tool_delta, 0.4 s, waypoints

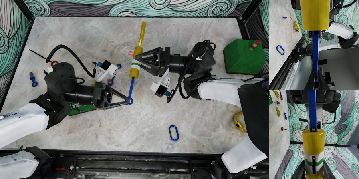R 7 465 320, -99 -7 8, 6 -99 -16, 28. L -36 485 190, 99 9 -12, 7 -98 -19, 6. Camera 698, -2 91 42, 100 2 0

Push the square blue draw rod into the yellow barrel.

R496498498501498501472 L519499498497495496494
